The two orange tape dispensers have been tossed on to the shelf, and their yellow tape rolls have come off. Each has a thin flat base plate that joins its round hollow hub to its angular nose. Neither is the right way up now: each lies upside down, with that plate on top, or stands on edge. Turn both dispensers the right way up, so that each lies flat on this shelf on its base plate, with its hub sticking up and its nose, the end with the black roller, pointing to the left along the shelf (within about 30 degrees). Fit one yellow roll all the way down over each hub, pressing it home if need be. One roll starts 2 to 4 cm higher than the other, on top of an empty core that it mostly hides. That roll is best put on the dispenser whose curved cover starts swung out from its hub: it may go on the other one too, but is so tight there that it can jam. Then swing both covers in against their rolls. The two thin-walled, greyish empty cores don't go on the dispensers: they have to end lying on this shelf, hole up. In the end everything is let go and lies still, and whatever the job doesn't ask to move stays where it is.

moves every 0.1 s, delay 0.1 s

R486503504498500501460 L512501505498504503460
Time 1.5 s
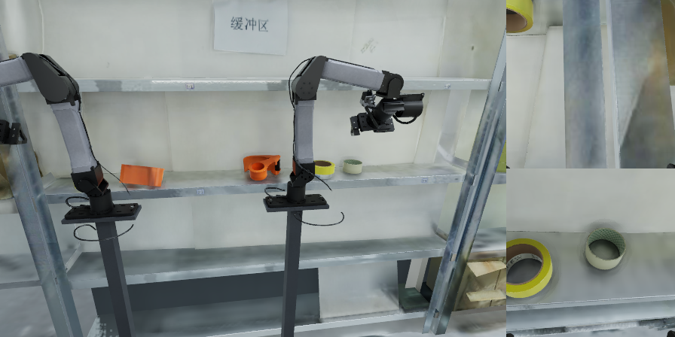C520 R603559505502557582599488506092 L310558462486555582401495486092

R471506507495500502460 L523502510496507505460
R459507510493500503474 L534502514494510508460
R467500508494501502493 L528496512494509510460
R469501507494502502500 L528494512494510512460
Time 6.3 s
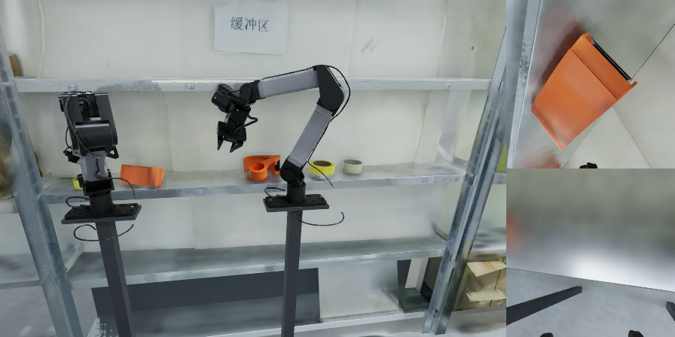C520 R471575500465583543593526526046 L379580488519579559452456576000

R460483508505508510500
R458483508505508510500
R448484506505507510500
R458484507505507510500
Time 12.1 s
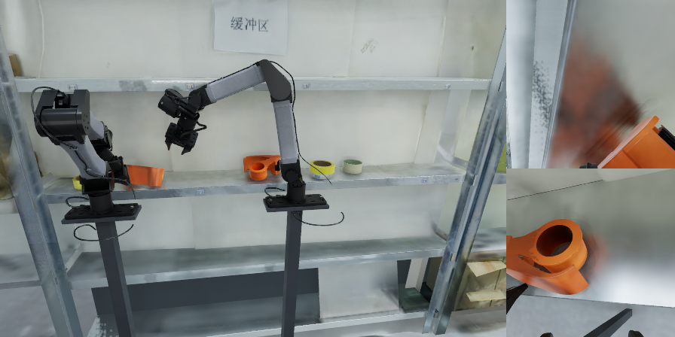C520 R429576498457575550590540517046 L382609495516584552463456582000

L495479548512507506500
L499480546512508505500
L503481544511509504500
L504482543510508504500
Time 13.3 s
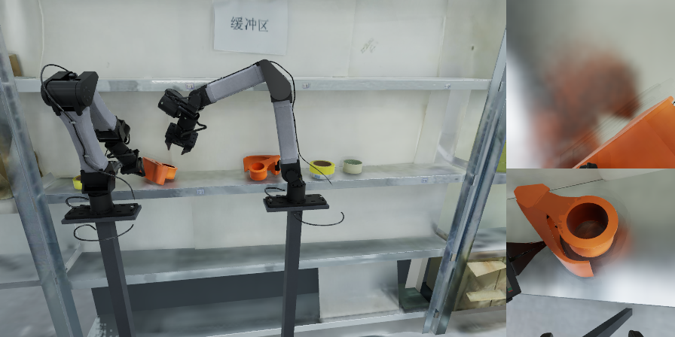C520 R429576497457575550590540517046 L390607514525582552480452586000

L502488525506501502500
L502488525507500503500
L503488524507500502500
L502489523507500502500
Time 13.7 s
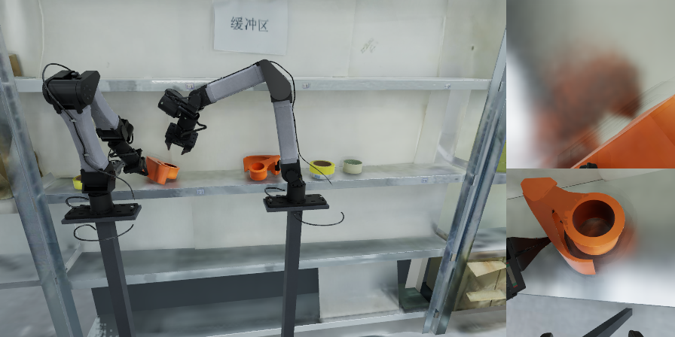C520 R429576497457575550590540517046 L393607516526582551482452586000

L499489522506499502500
L497488520506499502500
L496488519506499502500
L496489519506498502500
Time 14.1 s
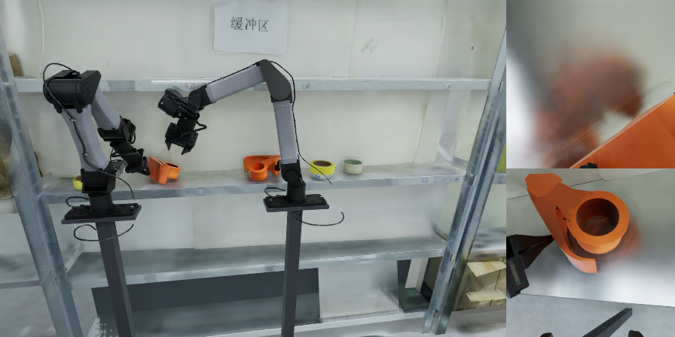C520 R429576497457575550590540517046 L394607516527582551483452586000

L496489518506498502500
L496491516506499502500
L497494511504499502500
L498497506
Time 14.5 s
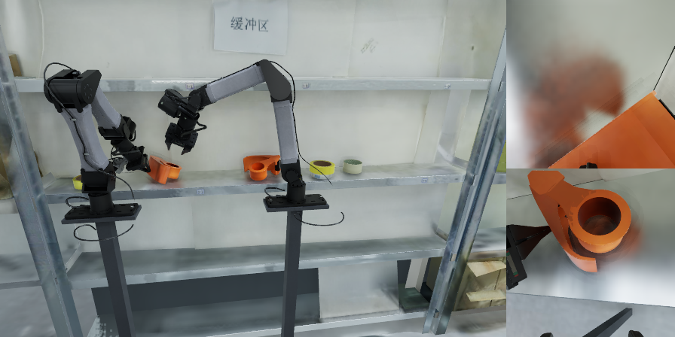C520 R429576497457575550590540517046 L393605520526580554483448584000

L499499502
hold
hold
hold
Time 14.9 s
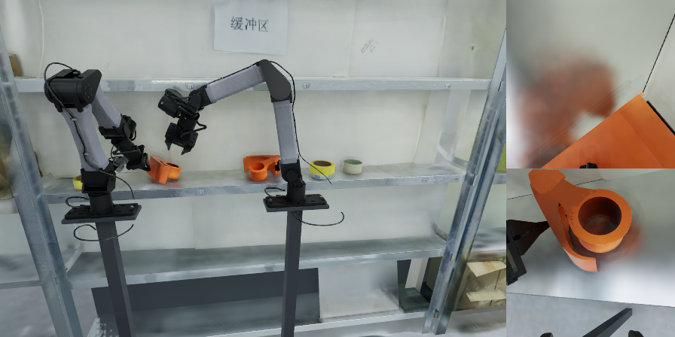C520 R429576497457575550590540517046 L393604521525579556483447583000

R498510511498502498500 L492493491501501501500
R497520522496504497500 L484485482502502502500
R496520522496503497500 L485485482501503502500
R494522528496505498500 L479488475503507507500
R490518530496504499500 L478495470503513511500
R488511524497503501500 L483499472502512510500
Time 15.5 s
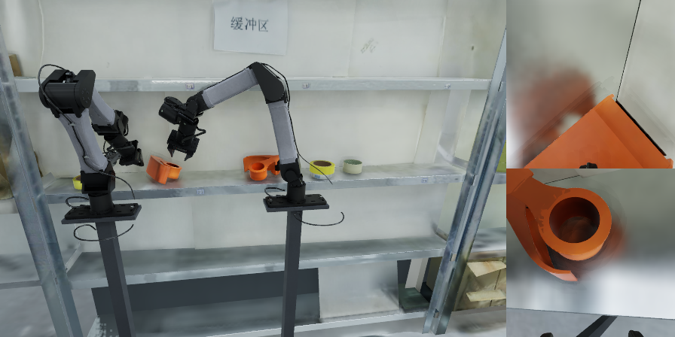C520 R430585503464580548593535511046 L386598520519577561486440579000

R486512529497504501500 L486501469503515512500
R485513531497504502500 L489505466503517514500
R484508526498502502500 L492507469501514511500
R487513530498503501500 L492505470502515513500
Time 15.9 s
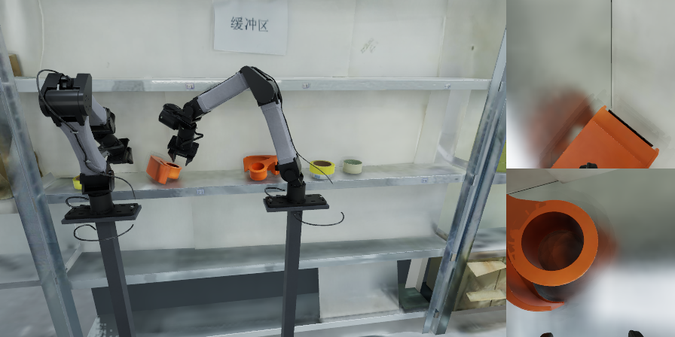C520 R429592510470584546595532505046 L377594515513574566501433575000

R486514531497503501500 L493505471503518514500
R484511532498502502500 L490506468504519517540
R486509533 L492505469505520518540
R488501523 L497505472505522519531
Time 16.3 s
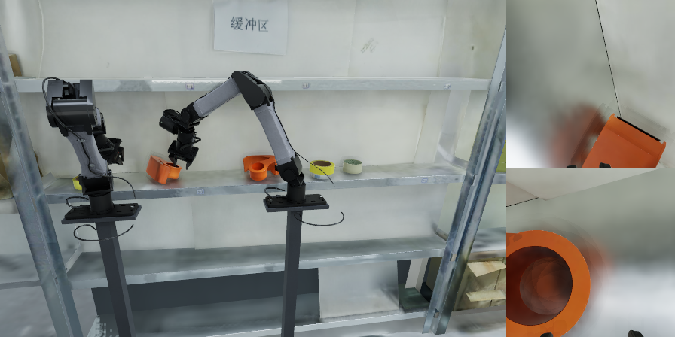C520 R427599518474586544596530499046 L370592509507571570520431569027

R487495514502498503500 L499505475505522519508
R487496511502498504500 L502505477505523520500
R487500512502499503500 L504504480506523520500
R486505514502499503500 L505504482506523520500
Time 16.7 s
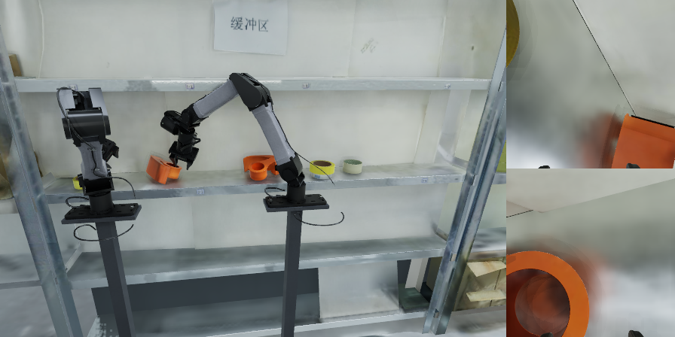C520 R427600521474586543595530499046 L365590504502567574545433560046

R486507514502499503500 L506503484506522520500
R487508515502499503500 L507503487506522520500
R488508515 L508502489506522520500
R489504513 L508501491507522519500
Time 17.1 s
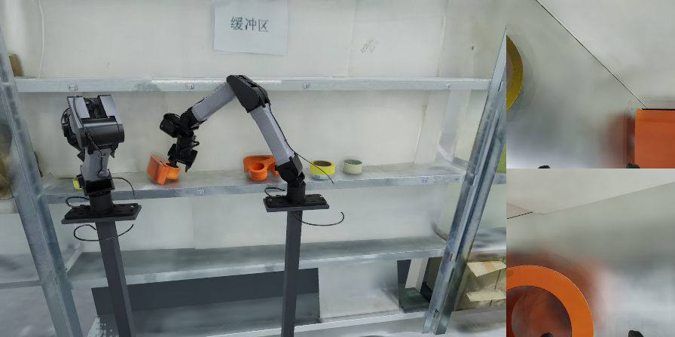C520 R425604523473586544595530499046 L362587500498561579570444545046

R490501511 L509500492507522519500
R490498505500499503500 L510499494508522520500
R489497499499498503500 L511497495508522520500
R488498494499498504500 L511496497509522520500
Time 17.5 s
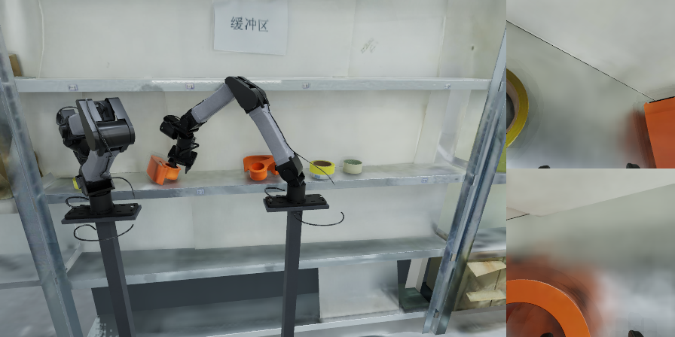C520 R424605523473586544595530500046 L360585500498557582584457532046

R488498491498498504500 L510494498509522520500
R488498487498498504500 L511492500510522521500
R488498483497498504500 L511489501512521521500
R490498488498499504500 L510491502510517516500
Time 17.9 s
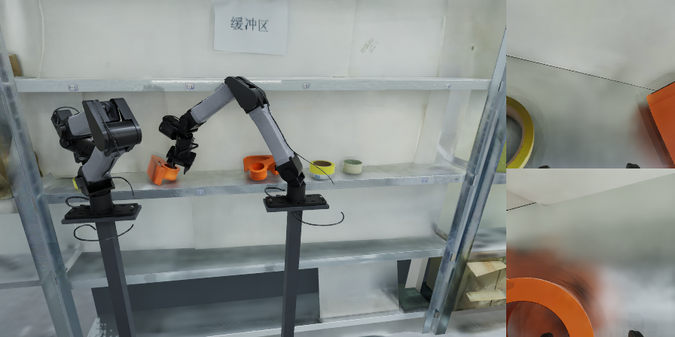C520 R423605520471586542595531501046 L360582499500552586595474516046

R492498489498499504500 L509490502510516515500
R494498490498500504500 L509491503510515514500
R494498490498500504500 L508489502510515514500
R495497491498500503500 L508491502509512510500
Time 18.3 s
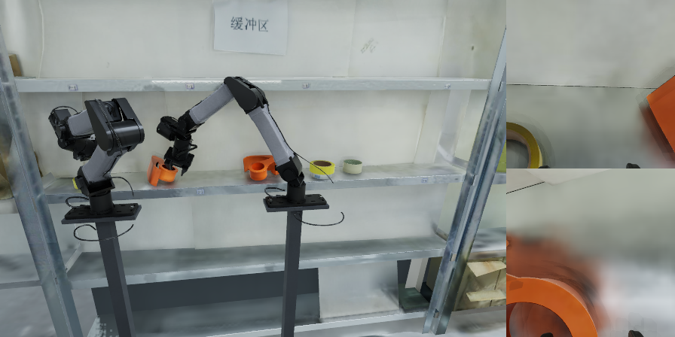C520 R421605517470586540595533502046 L360579500503547588599488503046

R495496491498499503500 L508492502508512509500
R495496491498500503500 L508491502509512509500
R496496490498500504500 L508490502509512510500
R496496489498499504500 L507489502509512510500
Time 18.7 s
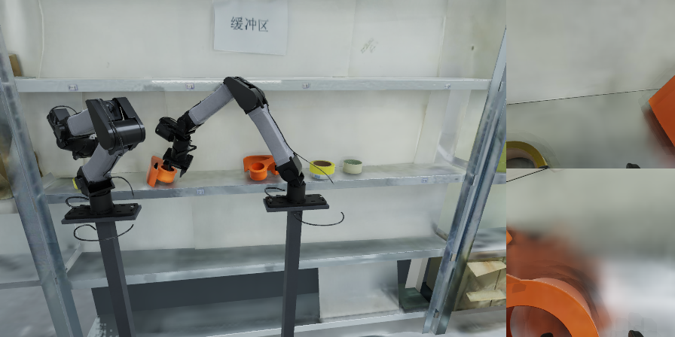C520 R421606515469586539594533502046 L360577501505542590600498495046

R497495492498499503500 L508491502507510507500
R497493495498500503500 L507494501506508504500
R497491498499500503500 L506494500505506503500
R497491498499500503500 L506495500505505502500
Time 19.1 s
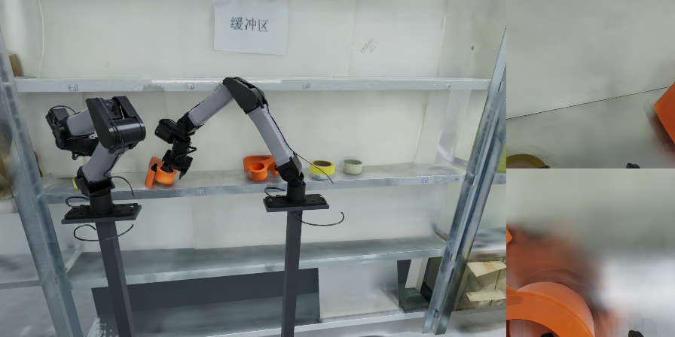C520 R420607513468587538594534502046 L361576502507540591599505490046

R497490498 L506496500504505501500
R497491498 L506496500504505500500
R497491499 L506497499503504500500
R498491500 L505499499502503499500
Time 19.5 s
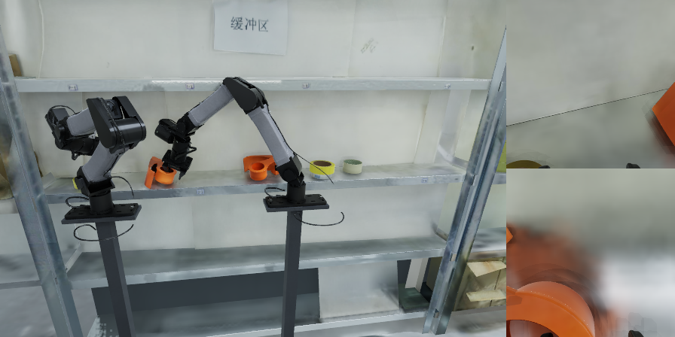C520 R420607513468587537594534502046 L361575502509538592599507488046

R498491500 L504500499
R498492501 L502501499
R499494501 L501502499
R500498501 L501503499
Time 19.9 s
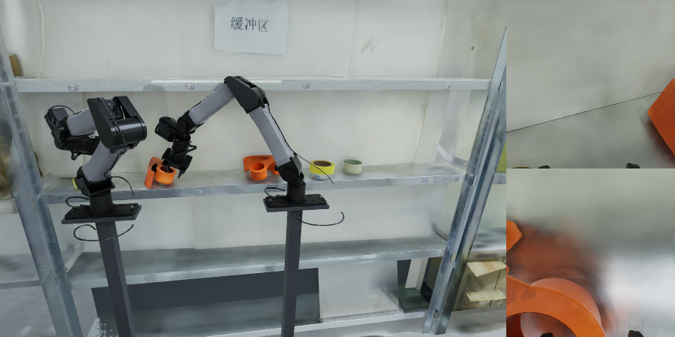C520 R420605512466586537593536502046 L362574502511536593599508485046

L501503500
L500503500
L500503499
L500503499
L501503500
L500503500
L500503500
hold
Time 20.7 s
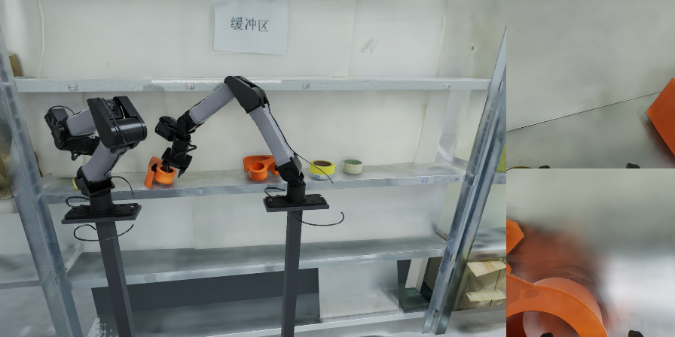C520 R420605512466586537593536502046 L362574502511536593599507485046

hold
R502500502504500498500 L500496502503503506500
R503499504507499496500 L500490503507508512500
R503499504506499496500 L500484505510512517500
R503499504506499496500 L501479507513515520500
R503500505505499497460 L501474509516517522500
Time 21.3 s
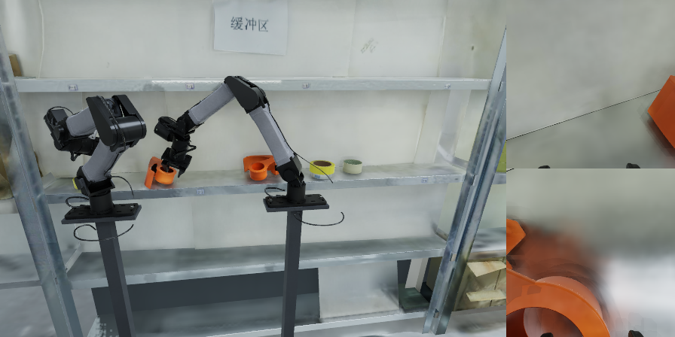C520 R420605512466586538593536502046 L362574502514534593597514480046

R503500505504499497460 L501468510518518524500
R502500504504499497476 L501465510520518525500
R503501503503499497485 L500462510521518525500
R502501503503499497485 L500467507517513521500
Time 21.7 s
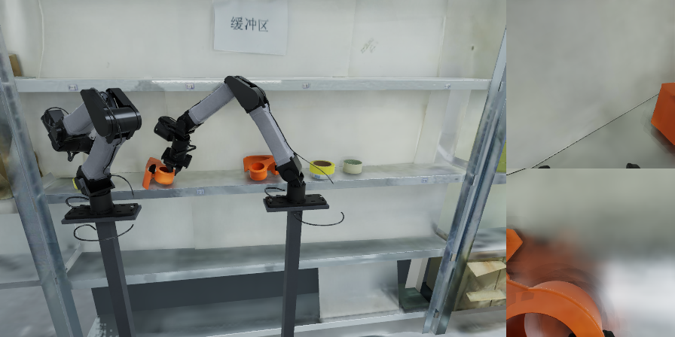C520 R420604512467586540594535503015 L363571505523526594590532469046

R502501503502499498485 L500469506516513519500
R501501503 L500471505515512517500
R501501502 L500472506515512516500
R501501502 L500477505512509513500
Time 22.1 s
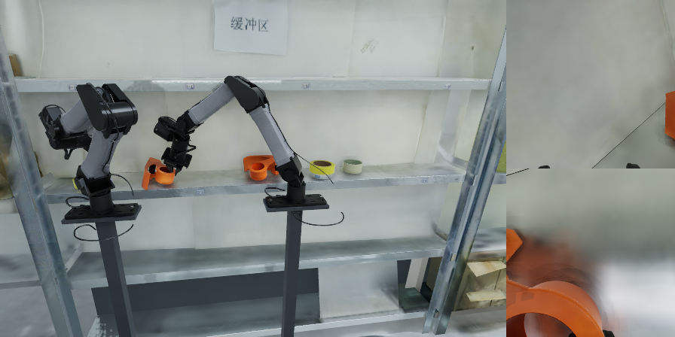C520 R420604513467585541594533505015 L363566506531519593580548464046

R501501502 L500478504512509513500
R501501502 L501477504513510513500
R501501502 L501475505514511514500
R501501502 L501476505513510513500
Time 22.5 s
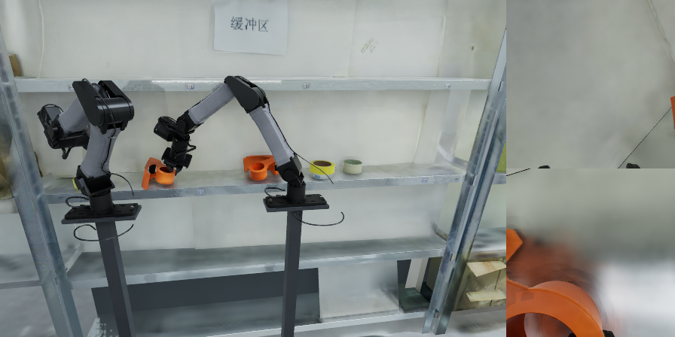C520 R420604513468585541594533506015 L364563508536514592573557463046

L501479504510508510500
L500483502507506507500
L500484501506504506500
L500486501505503505500
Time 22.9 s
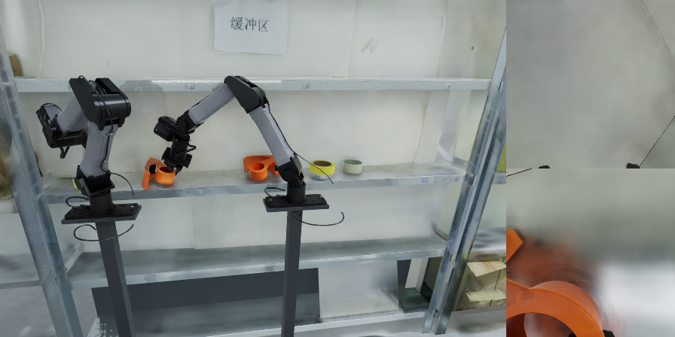C520 R420604513468585541594533506015 L363561508540511591568563463046

L501489501504503503500
L500490501503502503500
L499493501502501502500
L499496501
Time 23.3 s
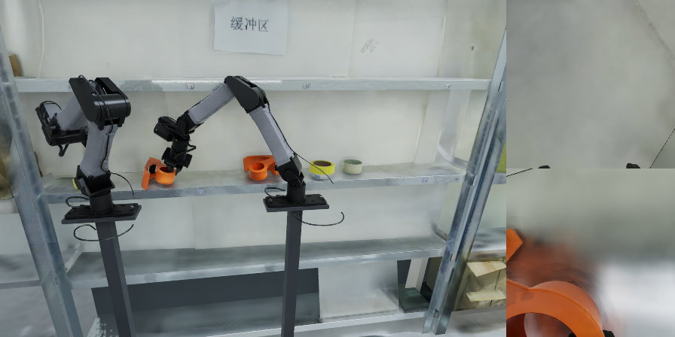C520 R420604513468585541594533505015 L364558509541509591565567463046

hold
hold
hold
R499488499
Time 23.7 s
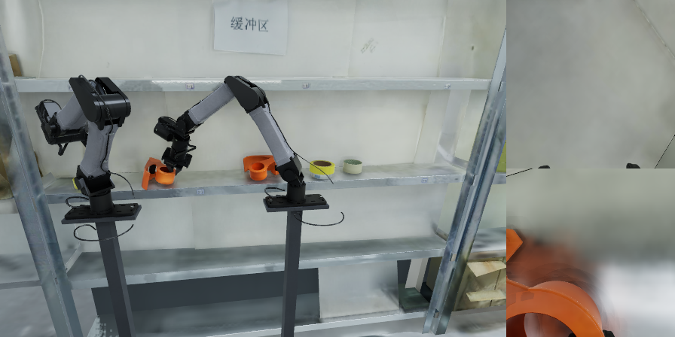C520 R420604513468585541594533505015 L363557509542509590564568464046

R500474499
R502471499495499508490
R502469499491497516490
R503468495488495523490
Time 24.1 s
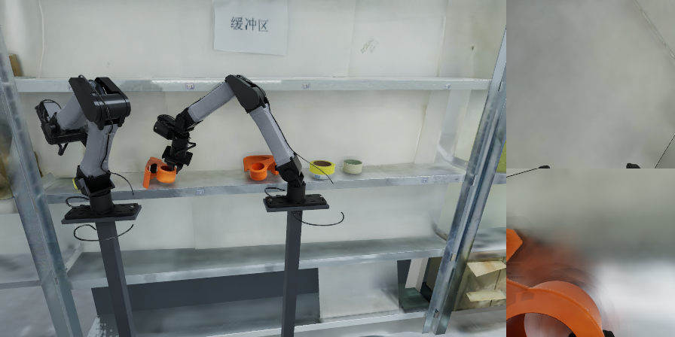C520 R422602513470587540595531505015 L363558509542509590564568464046

R499466494486494528490
R492465491486492532490
R488464488486490534490
R488463487487489536490 L515502500503506504500
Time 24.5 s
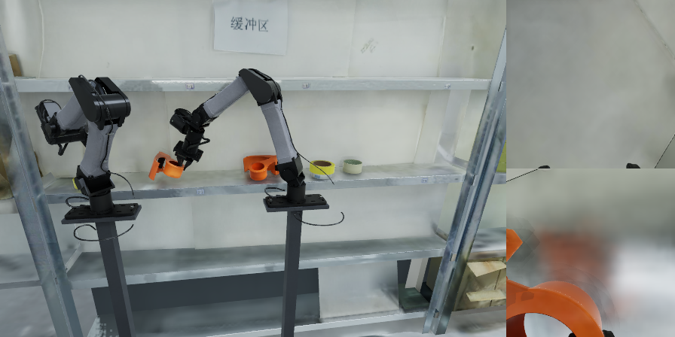C520 R429599513458586529590545500015 L363558509542509590564567464046

R487459488487489537490 L529503501507511508500
R487455488487489538490 L542504495511515511500
R487451488488489538490 L547506488513516513500
R484455488491490532490 L533502488511511510500
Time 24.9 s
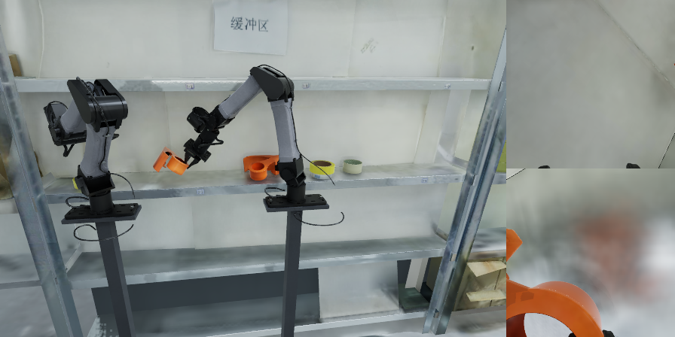C520 R433596512439578517578562495015 L372559509551507586556573461046

R486453487491490532490 L533500493510513510500
R489452486491489533490 L538503497509514510500
R492456487492490529490 L533505497507512508500
R495453488492490530490 L534506498509511509500
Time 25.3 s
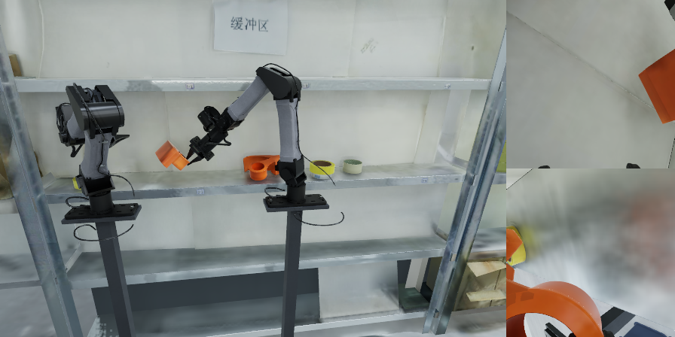C520 R435591511426567508566574490015 L384558508564504577542582461046

R495449486492488532490 L534505500510511510500
R496453485494489529490 L528506501508508509500
R499450485493488530490 L520511498511507509500
R502445484492487533490 L515517494514507509500
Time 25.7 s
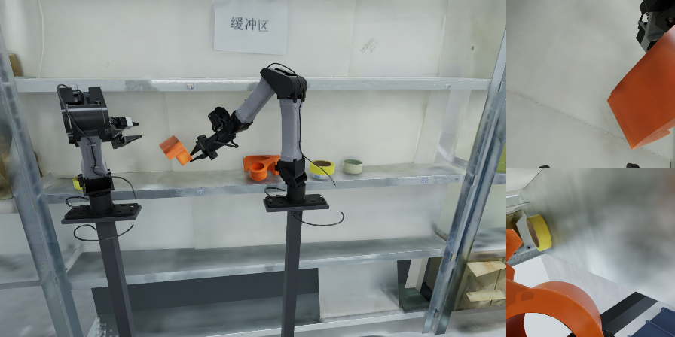C520 R437587510416555501554583483015 L396557507576503565529588462046

R508441483491486536490 L522519492516511509500
R512438483491485537490 L529517490516516509500
R515433480492483537490 L537506489517519508500
R519430477493481536490 L542501489517520507500
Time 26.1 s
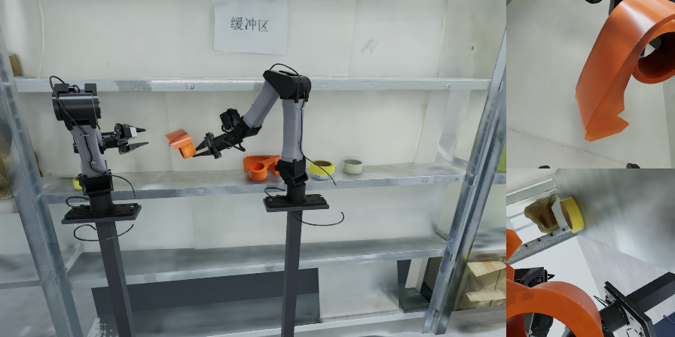C520 R442580510406533493533589469015 L404563505585502552517593469046

R515437477497482530490 L531500491514514505500
R509448477502484523490 L528500491511511503500
R504460478505486517490 L526499491510509502500
R504469479506488513490 L529500491508509501500
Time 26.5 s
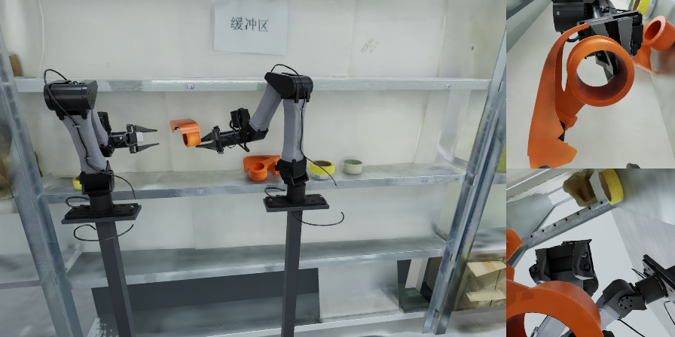C520 R444571510402516488519591464015 L415563502593500536508597477046

R505475481506490510490 L524501493507506501500
R505478482506490509490 L518501497506503500500
R504480485506491508490 L514501500506501500500
R502483489505493507490 L510501502505499499500
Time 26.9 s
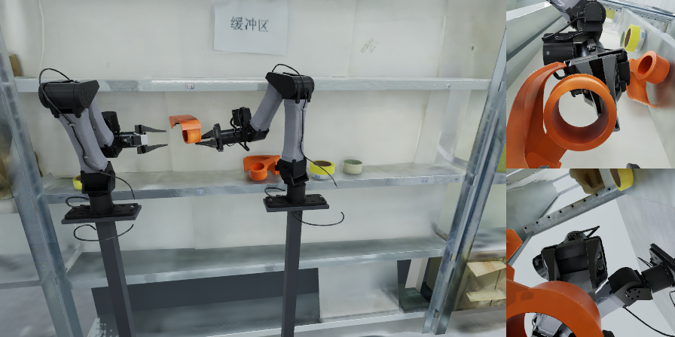C520 R445567507402511483516592466015 L424562497598500522504598481046

R502489492504495505490 L508500503504498499500
R501494496503498503490 L507499503504498499500
R500497498 L507499503503498499500
L507500503503498499500
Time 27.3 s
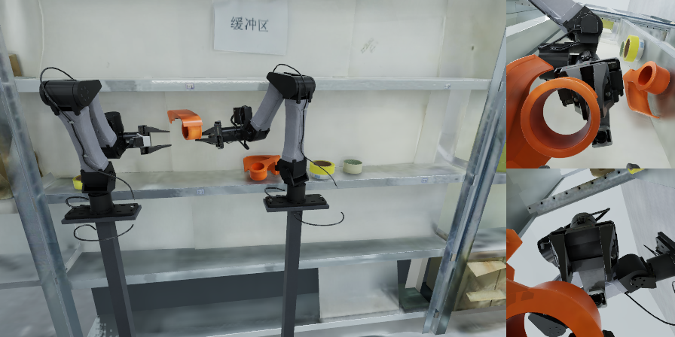C520 R446564505403506478513594470015 L427562496599499517504599484046

L507499504503497499500
R500502502 L504499506503496499500
R500502502 L501499507502495499500
R500502502 L499499508502494499500
